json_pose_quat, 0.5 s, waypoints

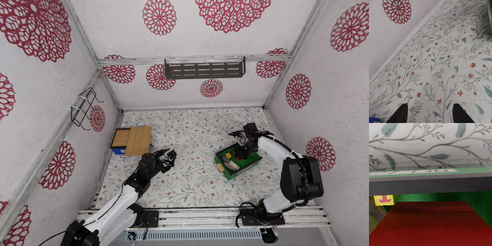R 313 -267 68, 19 8 -98, 39 -92 0, 74. L 273 139 159, 75 -54 -38, -66 -58 -47, 52. Camera -115 52 888, 64 1 -77, -2 -100 -3
{"right": {"position": [0.313, -0.267, 0.068], "rotation": [0.019, -0.975, -0.198, -0.100], "gripper": 0.074}, "left": {"position": [0.273, 0.139, 0.159], "rotation": [0.026, 0.695, -0.455, 0.556], "gripper": 0.052}}

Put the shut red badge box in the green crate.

{"right": {"position": [0.312, -0.269, 0.036], "rotation": [0.019, -0.975, -0.197, -0.100], "gripper": 0.063}, "left": {"rotation": [0.026, 0.695, -0.456, 0.556]}}
